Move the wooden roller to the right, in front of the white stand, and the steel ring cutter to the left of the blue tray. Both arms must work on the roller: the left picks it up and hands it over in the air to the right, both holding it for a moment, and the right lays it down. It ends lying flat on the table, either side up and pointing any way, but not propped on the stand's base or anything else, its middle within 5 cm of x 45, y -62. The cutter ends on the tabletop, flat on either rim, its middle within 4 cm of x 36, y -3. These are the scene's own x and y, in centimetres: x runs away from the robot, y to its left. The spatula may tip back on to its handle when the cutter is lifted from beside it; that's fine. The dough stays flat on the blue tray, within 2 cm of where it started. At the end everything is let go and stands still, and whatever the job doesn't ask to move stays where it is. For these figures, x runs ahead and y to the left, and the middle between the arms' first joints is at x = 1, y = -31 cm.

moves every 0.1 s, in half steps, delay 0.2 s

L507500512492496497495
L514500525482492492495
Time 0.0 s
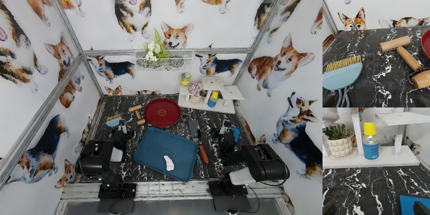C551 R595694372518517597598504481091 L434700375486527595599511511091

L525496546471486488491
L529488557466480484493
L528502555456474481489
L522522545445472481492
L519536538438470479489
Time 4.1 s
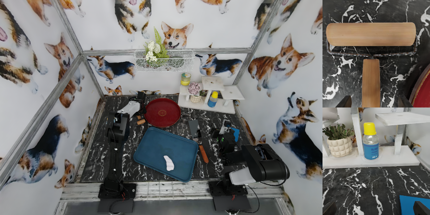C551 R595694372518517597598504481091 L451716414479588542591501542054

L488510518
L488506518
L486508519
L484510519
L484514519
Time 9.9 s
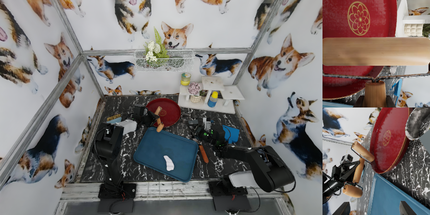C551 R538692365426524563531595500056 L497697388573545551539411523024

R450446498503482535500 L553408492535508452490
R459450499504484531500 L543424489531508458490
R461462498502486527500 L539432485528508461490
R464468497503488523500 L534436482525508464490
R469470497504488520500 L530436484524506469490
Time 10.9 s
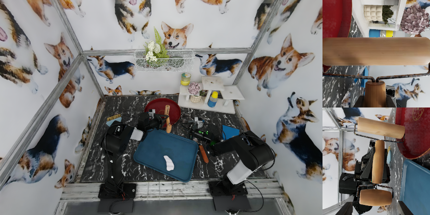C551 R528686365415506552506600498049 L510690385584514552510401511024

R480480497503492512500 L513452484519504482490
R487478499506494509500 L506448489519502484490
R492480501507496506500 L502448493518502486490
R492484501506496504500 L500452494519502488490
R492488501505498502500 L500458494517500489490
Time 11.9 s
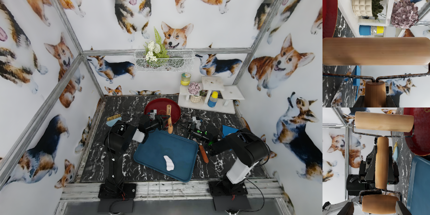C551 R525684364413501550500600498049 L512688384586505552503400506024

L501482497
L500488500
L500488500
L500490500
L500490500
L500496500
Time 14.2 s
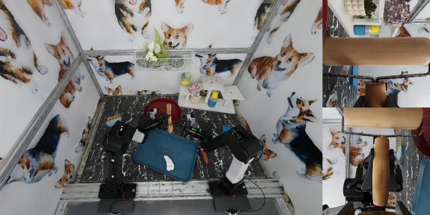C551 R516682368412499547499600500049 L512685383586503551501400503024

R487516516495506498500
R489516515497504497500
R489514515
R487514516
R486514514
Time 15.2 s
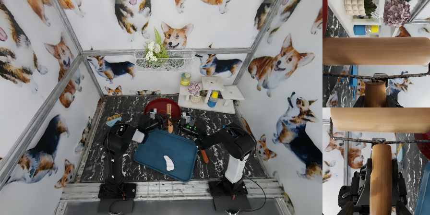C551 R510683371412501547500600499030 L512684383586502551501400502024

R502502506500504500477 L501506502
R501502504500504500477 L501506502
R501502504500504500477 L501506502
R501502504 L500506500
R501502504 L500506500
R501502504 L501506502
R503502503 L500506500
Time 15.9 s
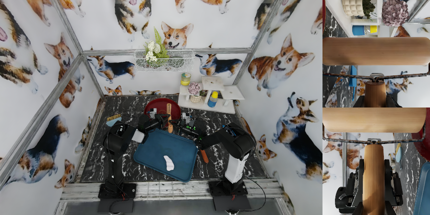C551 R510684371412501548500600498023 L512684383586502552501400501024

R503502503 L500506500
R503502503 L500504500
R503502503 L500504500
R503502503 L500504500
R503502503 L500504500
R503502503
R503502503
R503502503
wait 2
L500502500500502500523
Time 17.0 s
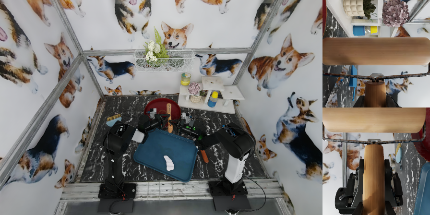C551 R510684371412501548500600498023 L512684383586502552501400502025

L500502500500502500523
L502502499500502500520
R496494489503492501490
R492488486503490501490
R492488486503490501490
R522490489503492501490 L476502488
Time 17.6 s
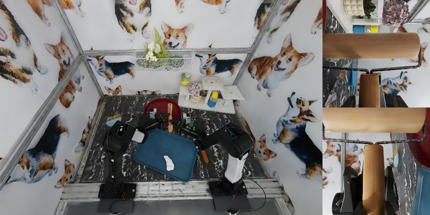C551 R511686373414503552501600497023 L512684383586502551501400503045

R550490491504494499490 L454502475
R577490500503496486490 L454508471503500514500
R587480507505498474490 L460496479510500526500
R559476502506494476490 L479480489516502524500
R549492498502492467490 L499494498516504535500
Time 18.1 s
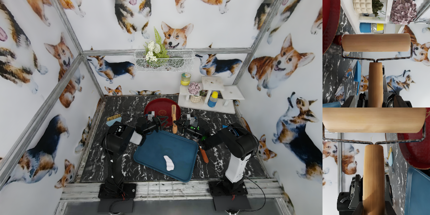C551 R524686375416509553509600497023 L507686379586507550507400502045

R549516500496492457490 L512518508511502543500
R561520506493494449490 L522526517510502552500
R572510513496498446490 L527518519513500555500
R573510510496496446490 L529518519515502559500
R571518504492496443490 L524524518513500559500
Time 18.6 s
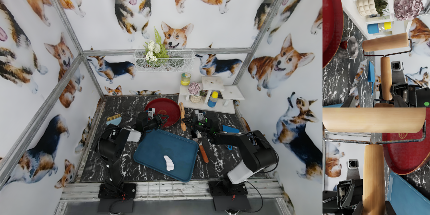C551 R535686377421528554532595497023 L510687382585521549527404495045

R575522505490498442490 L518528519512498562500
R579520503492498441490 L516530518512498562500
R583514504494500440490 L513534516510498563494
R585510503494500442490 L514538518510498563494
R586510505494500442490 L512550519509498565494
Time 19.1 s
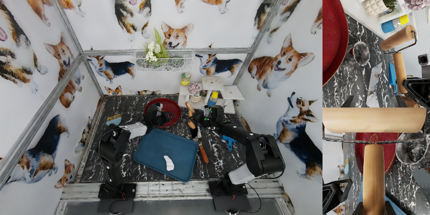C551 R551690382437557553564576493023 L519687386575543551558420483042

R586510505494500442490 L509558518505498567500
R587512507492502441490 L507558517506498569500
R587518509490502442490 L505552517508498568500
R590520510489504440490 L503548518508498568494
R592520509489504440490 L500546517508498568494
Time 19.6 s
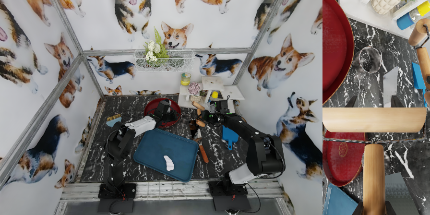C551 R566691385461575553586550492023 L527691390559561553580445476037

R594516510492504441490 L498546518508498568495
R595512512492506441490 L498546516508498568500
R596524514492506441490 L497544514508498568500
R594536515492506443490 L494542513508498568500
R570528509494506457490 L483536507504496554500
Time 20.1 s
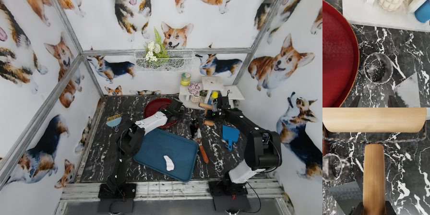C551 R582696388490585551598517490023 L534694394538572558592475471031

R548542507497504471490 L473532502502496544500
R530554505502504482490 L468528500501496536500
R521572505499504487490 L474524504502496532500
R516570502499506492490 L481520505501496525500
R514554507502506495490 L480518504500496522500
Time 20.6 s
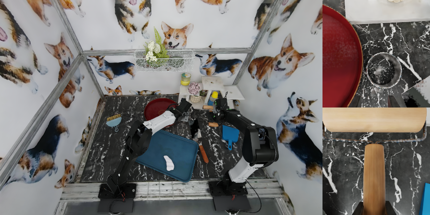C551 R588707388503588548600502490023 L535697395524576560595493470031

R511536511505506496490 L480516499498498518500
R510528513506504498490 L482514498497498514500
R510528509503504497490 L484514498499498513500
R508526503 L487512499498498512500
R509520501 L487512499499498509500
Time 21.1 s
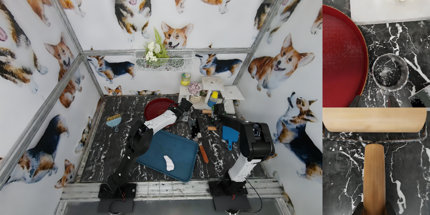C551 R589715389504587550600501491023 L533698396520577560596497471031

R509518501499506498490 L491510499498498507500
R509518501499506498490 L496504500
R508524499499506498490
R509526496497506499490
R509522494497506499490
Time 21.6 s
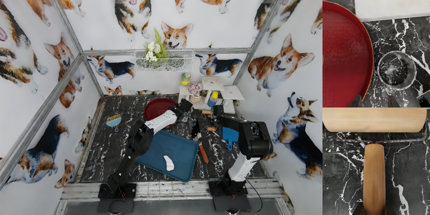C551 R589717389504586551600501491023 L532699396517578560596501472031

R507514497497506499490
R508508499499506498490
R508508499497506499490
R507508497497506499490
R509510494497506499490
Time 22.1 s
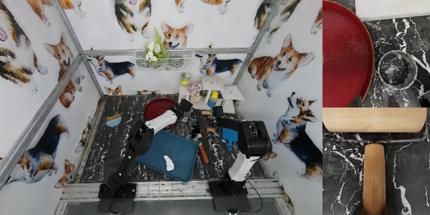C551 R589719390504586551600501491023 L532699396517578560596501472031

R507506495497506499490
R507504495
R503504497
R501502497
hold
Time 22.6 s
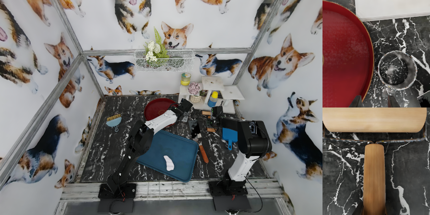C551 R590719389506586550599499489023 L532699396517578560596501472031

hold
hold
hold
R499502498498500501523 L504502505501510497500
R499502498498500501523 L508504510503520497500
R499502498498500501519 L514508518503534497500
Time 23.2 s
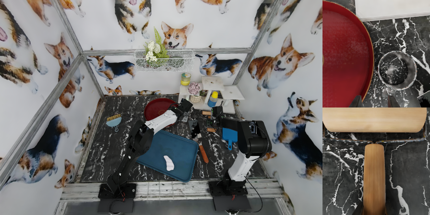C551 R590719389506586550599500488035 L533699396518578560595501470031

L518516523503544497500
R498482490 L512516532505550496500
R497464482 L514522535505554496500
R497436471 L515530528503554497500
R496406469 L520532522504554499500
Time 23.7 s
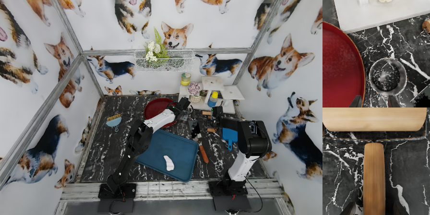C551 R590720388506588548599500488045 L536698400533575557587499450031

R495404472 L522518517503548497500
R496406469 L525502520506546493500
R500414461 L525494525507548491500
R500428461 L519496521505542491500
R499434466 L514508520504544494500
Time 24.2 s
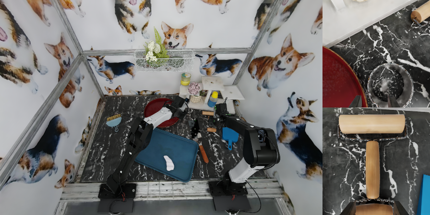C551 R590703382507587550599500487045 L539703405550574546568500427031

R499440470 L513518516503550497500
R497458477 L515534511501542497500
R497468486 L512544504499532498500
R497478493 L507550495496522500500
R497480497 L509542496495516498500
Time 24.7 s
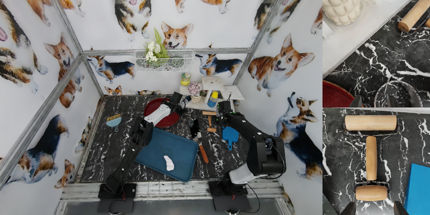C551 R590697378507587548599499487045 L542705410559571538553501415031

R497478499 L509530501497512497500
R496478501506498500500 L504516500499510496500
R497482503 L502512499499508496500
R497490503 L502514499499506496500
L503520501
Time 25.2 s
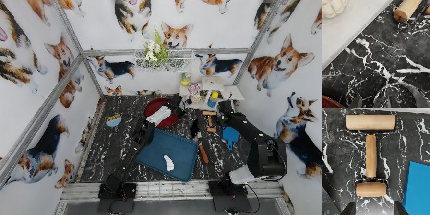C551 R590695378507587549599499487045 L544711410561572534548500412031

L503524503
L503524503
L503516503
L503506503
L505500502500504496500
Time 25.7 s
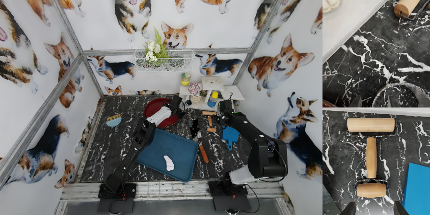C551 R590694378507587550599500487045 L544715410561573533548500412031

L503498503500504496500
L503498503500504496500
hold
L503504501
hold
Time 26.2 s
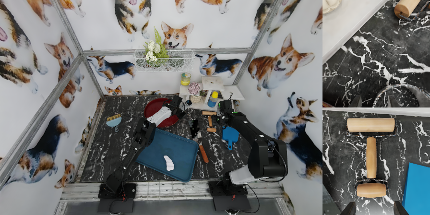C551 R590694378507587550599500487045 L544715410562572533547500412031

hold
L497496503
L498494505
L497496503
L499496503
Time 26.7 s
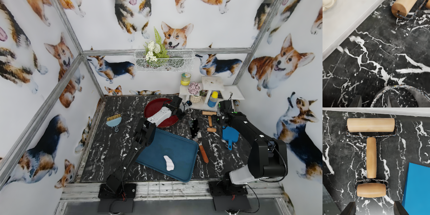C551 R590694378507587550599500487045 L545715410563571531546499411031

hold
hold
hold
hold
hold
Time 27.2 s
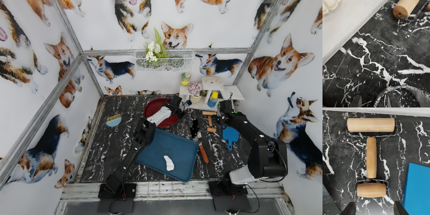C551 R590694378507587550599499487045 L545715410563571532546499411030

L499502498500500500493
L499502498500500500493
L499502498500500500486
L499502498500500500486
L499502498500500500488
L499502498500500500492
L497504497498500501493
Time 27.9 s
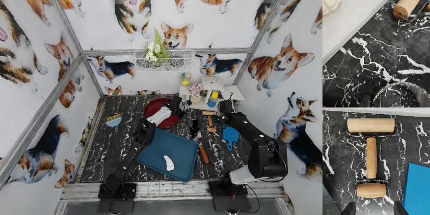C551 R590694378507586550599500487045 L545715410563571532546499411010

L496506495498500501493
L496506495497500503495
L494506496
L494478496500498500492
L494448496502498495492
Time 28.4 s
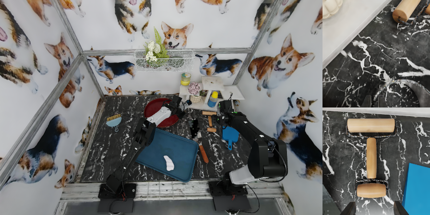C551 R590694378507586550599500487045 L545714411564569532545499411009

L496400495506498487492
L498354501511498479492
L505354507513500478492
L499328509517498472492
L493322503517498472492
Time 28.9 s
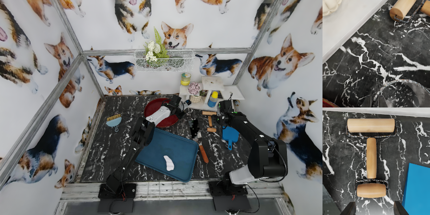C551 R590694378507586550599500487045 L543706409566568533546498411009

L494358500514498475492
L480372497513496480492
L465392492512494482492
L447410486509490486492
L437410488510488487492
